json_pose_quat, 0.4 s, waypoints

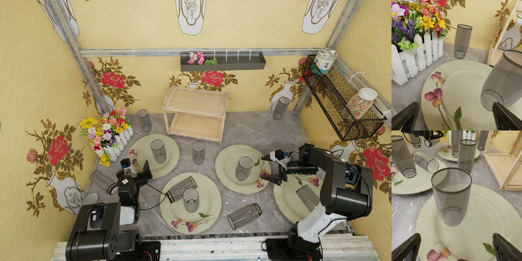R 293 -238 115, 22 89 -40, 97 -23 2, 90. L 327 331 104, 97 10 -22, 13 -98 14, 91. Camera -125 61 887, 64 0 -77, -2 -100 -1
{"right": {"position": [0.293, -0.238, 0.115], "rotation": [0.332, -0.653, -0.522, -0.437], "gripper": 0.090}, "left": {"position": [0.327, 0.331, 0.104], "rotation": [0.015, 0.774, 0.096, 0.625], "gripper": 0.091}}

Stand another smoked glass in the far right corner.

{"right": {"position": [0.289, -0.225, 0.129], "rotation": [0.351, -0.651, -0.502, -0.449], "gripper": 0.091}}
